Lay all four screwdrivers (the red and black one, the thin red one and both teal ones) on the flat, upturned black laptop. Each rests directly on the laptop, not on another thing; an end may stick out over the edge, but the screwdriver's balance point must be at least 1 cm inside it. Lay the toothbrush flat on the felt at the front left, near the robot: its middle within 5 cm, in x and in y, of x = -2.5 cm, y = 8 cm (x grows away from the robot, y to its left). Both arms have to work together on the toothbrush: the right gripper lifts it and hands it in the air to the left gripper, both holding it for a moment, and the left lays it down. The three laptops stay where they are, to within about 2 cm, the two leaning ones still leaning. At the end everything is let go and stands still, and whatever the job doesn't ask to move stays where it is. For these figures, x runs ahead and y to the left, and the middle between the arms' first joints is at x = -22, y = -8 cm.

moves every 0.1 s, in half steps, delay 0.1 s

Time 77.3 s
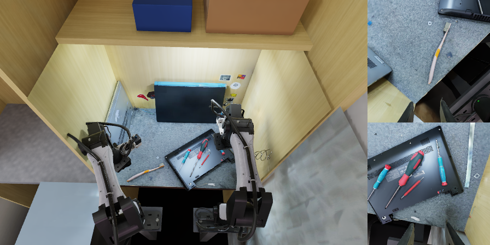C556 R546700354496597526598499519035 L447705336523595520567500426029

hold
hold
hold
hold
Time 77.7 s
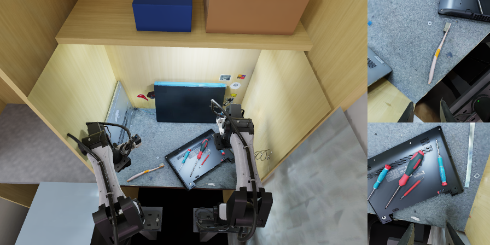C556 R546700354496597526598499519035 L447705336523595520567500426029

hold
hold
hold
hold
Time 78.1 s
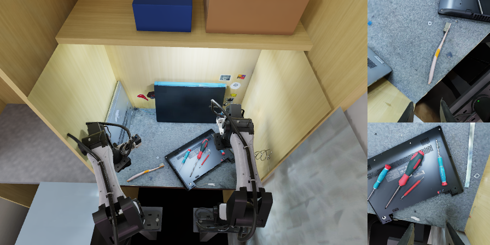C556 R546700354496597526598499519035 L447705336523595520567500426029

done
